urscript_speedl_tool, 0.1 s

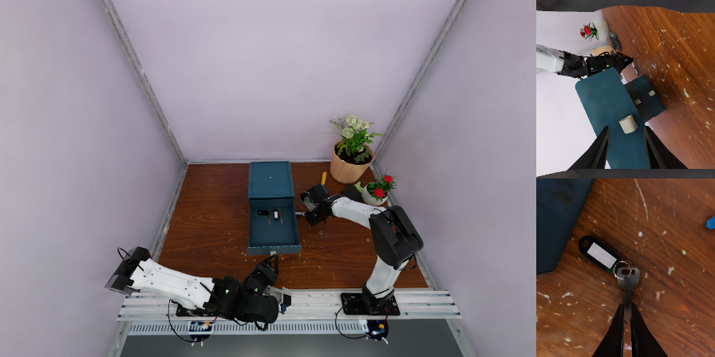R 199 843 463, -16 95 28, 85 -1 52, 7. L 9 683 218, 46 35 82, -47 87 -11, 46. Camera 867, 0 76 65, 100 1 0

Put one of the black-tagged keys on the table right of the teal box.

speedl(in_tool([0.000, 0.000, 0.000, 0.00, 0.00, 0.00]), a=5) # right
rq_move(247) # right
speedl(in_tool([0.000, 0.000, 0.000, 0.00, 0.00, 0.00]), a=5) # left
rq_move(124) # left
